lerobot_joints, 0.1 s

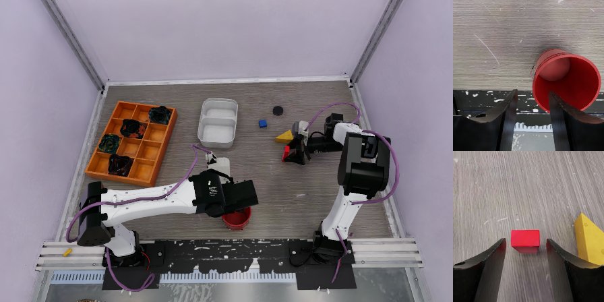R joints -11 110 66 -48 -66 -92, 344 -229 55, 15 90 -41, 98 -18 -2, 47. L joints -78 94 83 -72 -31 -77, 123 15 153, 50 1 -87, 2 -100 -1, 36. Camera -141 -35 952, 49 3 -87, -1 -100 -4
{"right_j1.pos": -11.4, "right_j2.pos": 110.2, "right_j3.pos": 65.8, "right_j4.pos": -47.6, "right_j5.pos": -66.2, "right_j6.pos": -92.2, "right_grip.pos": 51, "left_j1.pos": -78.1, "left_j2.pos": 94.4, "left_j3.pos": 83.0, "left_j4.pos": -72.1, "left_j5.pos": -30.5, "left_j6.pos": -76.6, "left_grip.pos": 39}

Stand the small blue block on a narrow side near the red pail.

{"right_j1.pos": -11.8, "right_j2.pos": 109.4, "right_j3.pos": 66.9, "right_j4.pos": -49.7, "right_j5.pos": -66.1, "right_j6.pos": -93.1, "right_grip.pos": 51, "left_j1.pos": -69.2, "left_j2.pos": 90.9, "left_j3.pos": 81.5, "left_j4.pos": -65.6, "left_j5.pos": -28.9, "left_j6.pos": -64.1, "left_grip.pos": 40}
